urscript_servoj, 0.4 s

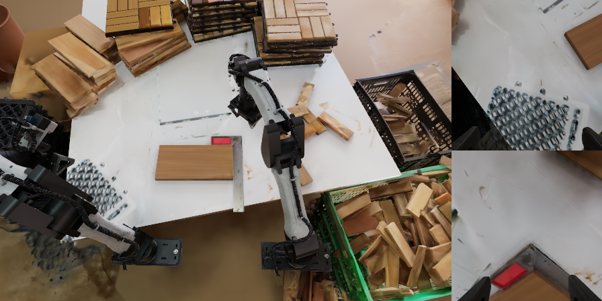R joints 19 142 139 -87 -1 61, 448 -73 98, -1 1 -100, -67 -74 0, 70. L joints 64 100 99 -90 36 91, 225 464 236, 52 -27 -81, -46 -89 0, 94. Camera -92 -32 871, 47 3 -88, 3 -100 -2
servoj([0.3278, 2.4846, 2.4280, -1.5246, -0.0123, 1.0701]) # right
rq_move(65) # right
servoj([1.1114, 1.7514, 1.7299, -1.5686, 0.6288, 1.5936]) # left
rq_move(1) # left

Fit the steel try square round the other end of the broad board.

servoj([0.3293, 2.4756, 2.4114, -1.5146, -0.0137, 1.0763]) # right
rq_move(0) # left
